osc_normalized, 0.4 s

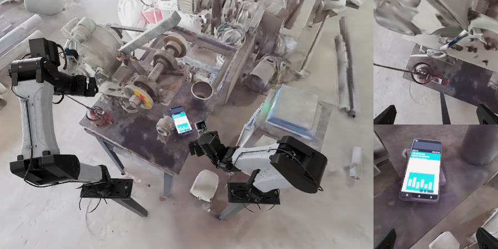R 226 -78 66, 73 39 -57, 46 -89 -2, 95. L 278 354 324, 50 1 -86, -1 -100 -2, 95. Camera -194 -44 892, 51 2 -86, 3 -100 -1

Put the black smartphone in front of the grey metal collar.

[0.034, 0.108, -0.115, 0.015, -0.025, 0.018, -1.00, 0.000, 0.000, 0.000, 0.000, 0.000, 0.000, -1.00]
